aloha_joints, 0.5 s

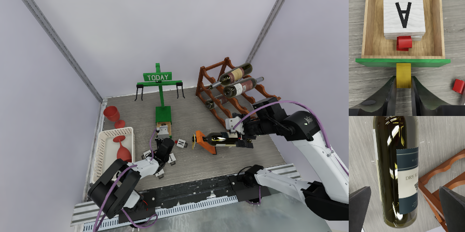R joints 20 61 80 -80 -19 -59, 186 -210 263, 32 47 -82, 95 -18 26, 87. L joints -45 90 27 27 -33 -22, 303 122 35, 87 -9 -49, -10 -100 0, 16. Camera -27 107 824, 53 -8 -84, -17 -99 -1
[-0.784, 1.564, 0.468, 0.471, -0.580, -0.378, 0.18, 0.347, 1.060, 1.397, -1.394, -0.332, -1.024, 0.99]

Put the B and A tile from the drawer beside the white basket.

[-0.782, 1.565, 0.465, 0.465, -0.574, -0.382, 0.46, 0.347, 1.060, 1.397, -1.394, -0.332, -1.024, 1.00]
